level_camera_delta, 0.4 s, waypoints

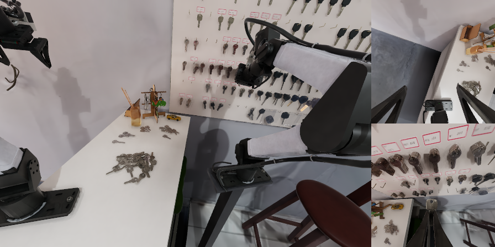R 256 136 611, 4 54 84, 98 13 -13, 6. L -452 107 435, -10 89 44, 97 0 22, 92. Camera 415, 6 52 85, 99 -11 0

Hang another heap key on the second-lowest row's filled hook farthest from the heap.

R580514552499499499496 L500500500
